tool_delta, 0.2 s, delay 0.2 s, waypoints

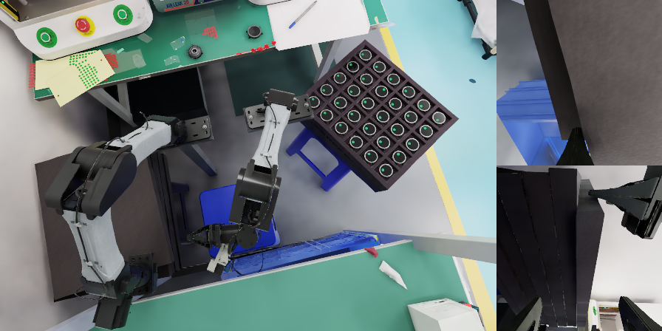R -197 850 -42, -100 3 -7, -3 -100 -3, 73. L -309 831 -141, 2 100 -9, -12 9 99, 0. Camera 799, -4 98 21, 100 4 0

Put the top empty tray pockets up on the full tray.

R500500500500500500499 L473546495492500501500
